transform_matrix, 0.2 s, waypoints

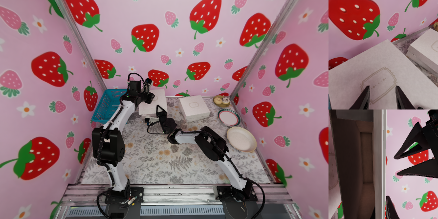R 478 126 185, 92 33 19, -20 1 98, 8. L 540 175 238, 73 -42 -54, -50 -87 0, 39. Camera -51 89 798, 64 -1 -77, -1 -100 0
right matrix: -0.323 -0.204 0.924 0.478 0.943 0.009 0.331 0.126 -0.076 0.979 0.189 0.185; gripper: 0.008
left matrix: 0.469 -0.501 0.727 0.540 -0.276 -0.866 -0.418 0.175 0.839 -0.005 -0.545 0.238; gripper: 0.039

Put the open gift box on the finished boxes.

right matrix: -0.312 -0.202 0.928 0.479 0.945 0.032 0.325 0.133 -0.095 0.979 0.181 0.178; gripper: 0.001
